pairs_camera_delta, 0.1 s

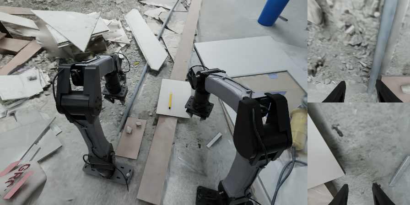R 193 63 748, 8 58 81, 86 37 -35, 40. L -174 -5 819, 0 60 80, 98 15 -12, 49. Camera 709, -1 -59 -80

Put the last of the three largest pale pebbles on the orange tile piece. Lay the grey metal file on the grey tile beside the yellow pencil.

R: position x=+28 y=+13 z=-24 rotation rx=+3.0 ry=+3.3 rz=+6.8 | L: position x=-18 y=-33 z=+19 rotation rx=+0.0 ry=+1.2 rz=+1.5 grip=+1
